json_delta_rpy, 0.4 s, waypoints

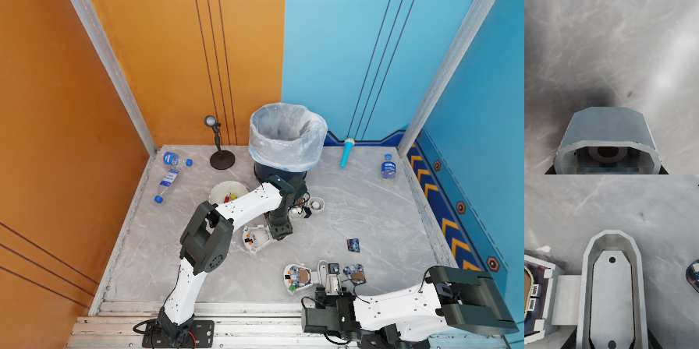R 127 -139 14, 71 0 -71, 0 -100 0, 42. L 300 13 58, 1 0 -100, -95 -32 0, 54. Camera -123 51 882, 63 1 -77, 1 -100 -1

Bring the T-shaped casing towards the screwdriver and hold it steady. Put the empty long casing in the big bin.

{"right": {"position": {"x": 2.9, "y": 1.4, "z": 68.3}, "rotation": {"roll": -3.8, "pitch": 0.7, "yaw": 0.1}, "grip": 0.00}, "left": {"position": {"x": 88.1, "y": 9.9, "z": 175.5}, "rotation": {"roll": -32.0, "pitch": -18.2, "yaw": 26.2}, "grip": 0.14}}
